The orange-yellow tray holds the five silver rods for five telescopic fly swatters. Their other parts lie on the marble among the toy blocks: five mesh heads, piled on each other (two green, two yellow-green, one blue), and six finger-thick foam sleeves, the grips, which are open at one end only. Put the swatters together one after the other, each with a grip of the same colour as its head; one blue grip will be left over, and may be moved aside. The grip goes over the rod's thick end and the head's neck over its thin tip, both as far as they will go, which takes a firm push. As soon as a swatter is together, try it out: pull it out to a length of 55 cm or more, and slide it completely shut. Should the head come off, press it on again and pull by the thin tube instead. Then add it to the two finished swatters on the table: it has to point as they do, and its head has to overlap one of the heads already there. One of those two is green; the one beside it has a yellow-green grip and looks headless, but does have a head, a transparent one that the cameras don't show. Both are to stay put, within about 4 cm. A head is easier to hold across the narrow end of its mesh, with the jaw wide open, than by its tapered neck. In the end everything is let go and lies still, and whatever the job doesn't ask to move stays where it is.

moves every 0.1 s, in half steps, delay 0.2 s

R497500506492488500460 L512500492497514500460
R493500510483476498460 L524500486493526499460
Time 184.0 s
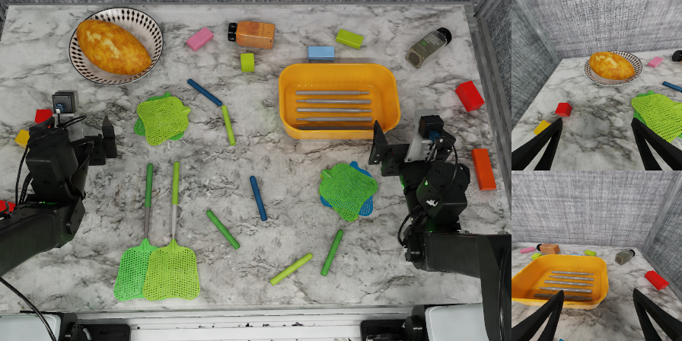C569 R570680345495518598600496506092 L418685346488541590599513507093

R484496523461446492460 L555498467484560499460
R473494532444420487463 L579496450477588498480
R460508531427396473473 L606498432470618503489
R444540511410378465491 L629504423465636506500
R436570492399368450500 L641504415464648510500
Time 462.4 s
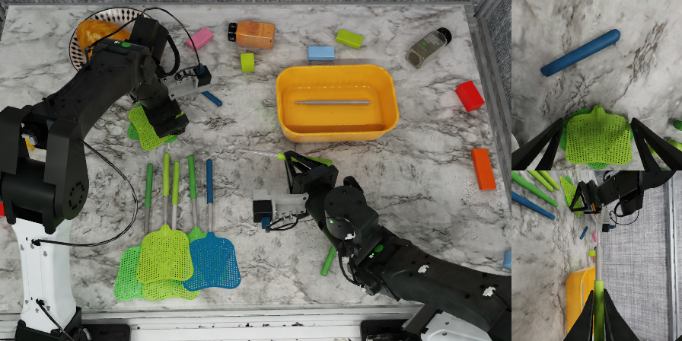C569 R516676326456528585501405532012 L457707362519597512543503410091

L497504497
hold
hold
hold
L501502499499500499460
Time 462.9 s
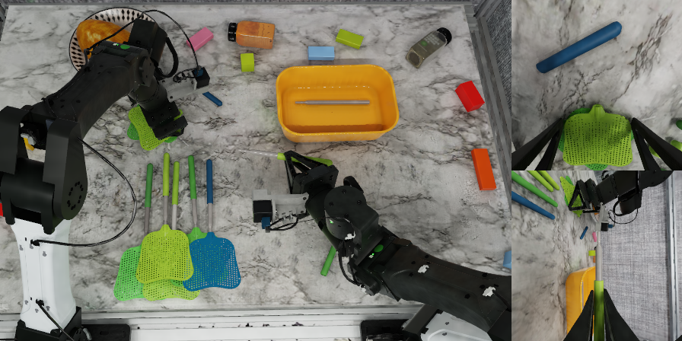C569 R516676326456528585501405532012 L456708361519597512543503410091

L501500499499500499460
L501500499499500499460
L501502499499500499460
L501500499499500499460
hold
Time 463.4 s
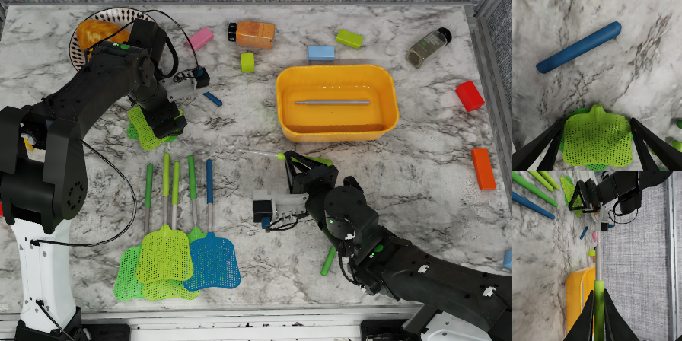C569 R516676326456528585501405532012 L456708361519597512543503410088

hold
L501482499
L501462499500502500490
L509422484500516500490
L519384471501528499490
R493500502 L538368432500550497490
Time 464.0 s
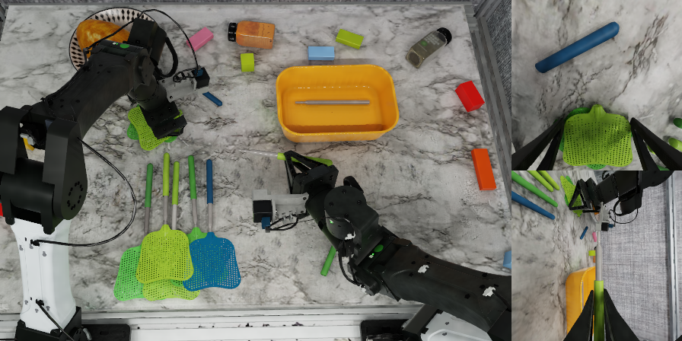C569 R516676326456528585501405532012 L456706360519598510542501409088

R487500502499502501490 L554374397496568496490
R475500504 L573396366490584499490
R461500507499504504490 L582418353486590501490
R461496513500504506490 L580444372486576501490
R469490515502506507490 L574458397487558502490
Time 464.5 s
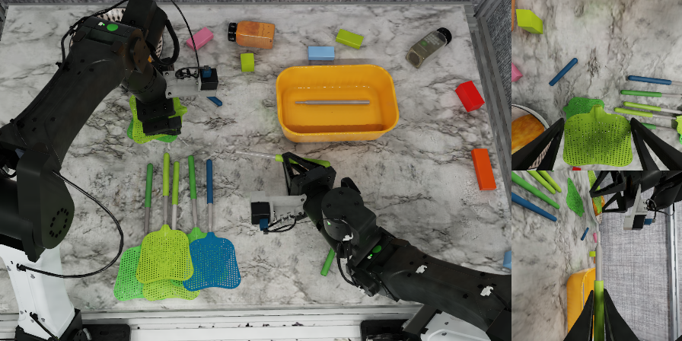C569 R514677325455529584499405533012 L465682345524597504504503400088

R484484515503506508490 L557476436492536500490
R488482513505504507490 L544486462494518500490
R490484510503504506490 L525494479494508500490
R490486510503504506490 L514494491
R490488510502504504490 L508496494
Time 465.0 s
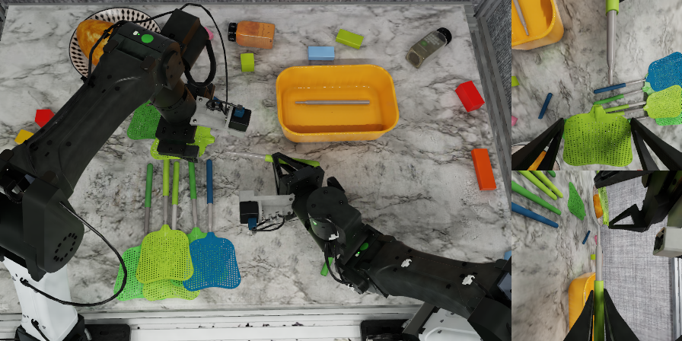C569 R511678326456529585500406533012 L476677333524597494479499402088

R490488510 L508502494
R493490507 L507504493
R497496503 L507504493
L508506494
L507508495
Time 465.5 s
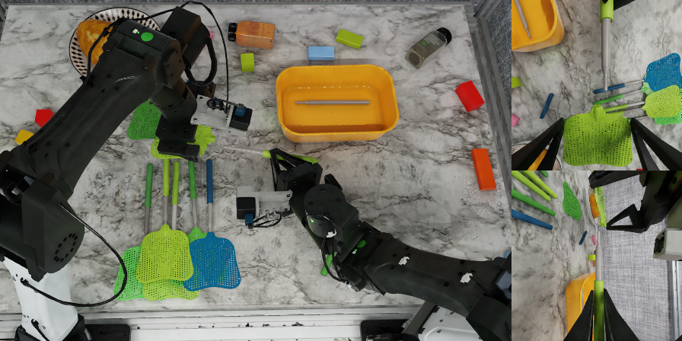C569 R510676327457528586503405532012 L477675333524597494479499402088

L504510498
L500510500
L500508500
hold
hold
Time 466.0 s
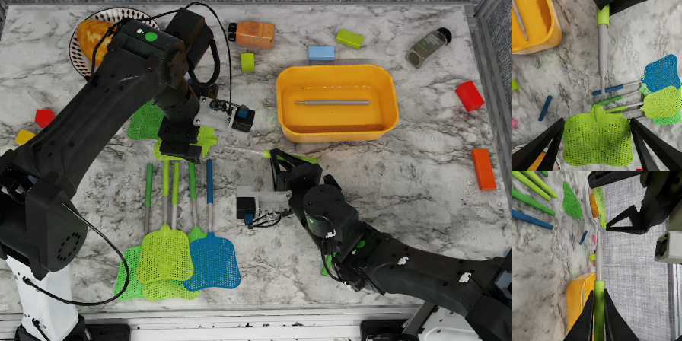C569 R510676327457528586503405532012 L478676332524597492478497402088

hold
R496498504
R495496509
R492498509
R493500505
R496504502
R499504499
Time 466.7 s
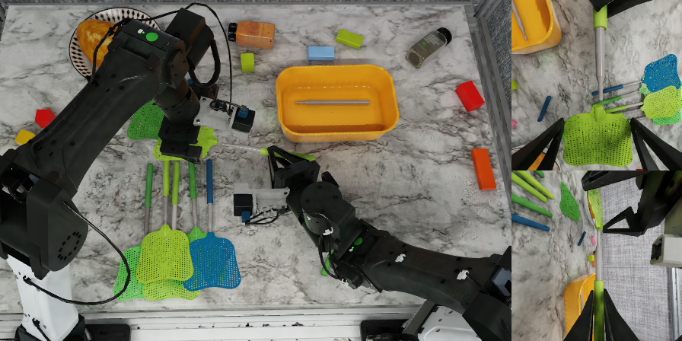C569 R509675328457527586503405532012 L478676332524597492478497402088

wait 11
R500506500
R500508500
R500508500
hold
hold
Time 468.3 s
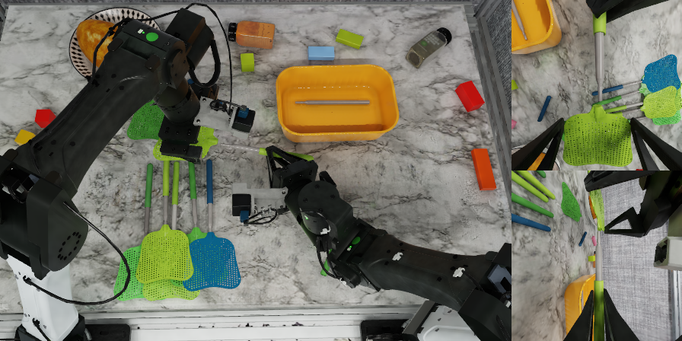C569 R508676328457528586502405533012 L478676332524597492478497402088

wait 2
R500498500500500503490
R500496500499500504490 L500502500503500503490
R501498499497502506490
R501498499496502507490 L497502500503502506490
R501498499497502506490 L494502500
L493502502
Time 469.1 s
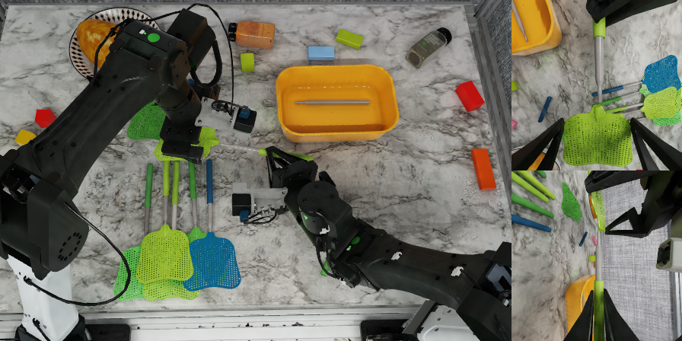C569 R508676328457528586504406533012 L478676332523597492478498402088

L494502500
L494502500
L496502499
hold
hold
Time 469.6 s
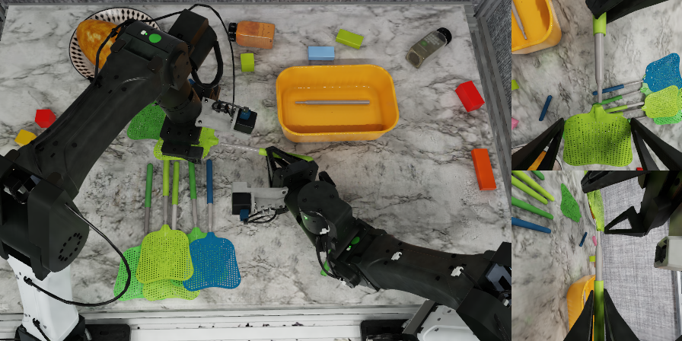C569 R508676328457528586506406534012 L478676332522597493478498402088

hold
hold
hold
hold
hold
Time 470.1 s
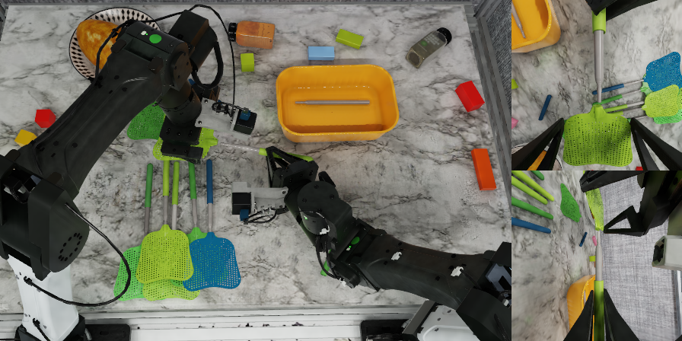C569 R508676328457528586506406534012 L478677332521598493478498402088

hold
hold
hold
hold
hold
